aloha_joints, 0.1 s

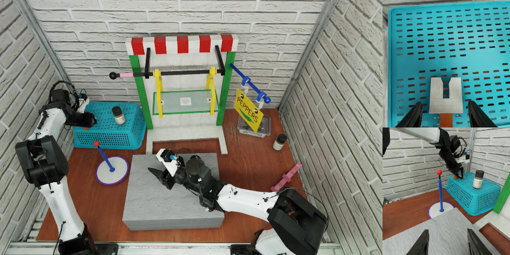R joints 53 83 39 37 -9 -2, 250 66 235, 47 87 -13, 88 -47 0, 46. L joints 18 127 112 -45 14 20, 536 430 128, 53 -9 -84, -11 -99 4, 55. Camera -115 -57 903, 62 0 -78, 0 -100 1
[0.306, 2.225, 1.955, -0.784, 0.250, 0.342, 0.60, 0.920, 1.448, 0.681, 0.638, -0.157, -0.027, 0.51]

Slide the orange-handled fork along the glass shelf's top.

[0.304, 2.231, 1.957, -0.763, 0.250, 0.341, 0.61, 0.920, 1.448, 0.681, 0.638, -0.157, -0.027, 0.52]
